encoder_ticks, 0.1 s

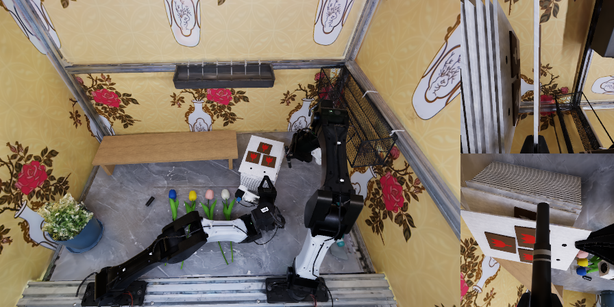R joints -11 106 118 -88 -24 96, 379 -308 259, 29 35 -89, -94 30 -19, 15. L joints -70 153 111 51 -65 -82, 353 -231 143, 99 -10 6, -6 1 100, 2. Camera -132 -97 878, 64 0 -76, -2 -100 -2
1924,3256,3385,1050,1771,3146,15,1249,3785,3307,2625,1314,1115,2

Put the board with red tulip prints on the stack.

1924,3256,3385,1050,1771,3146,0,1249,3785,3301,2625,1319,1110,0
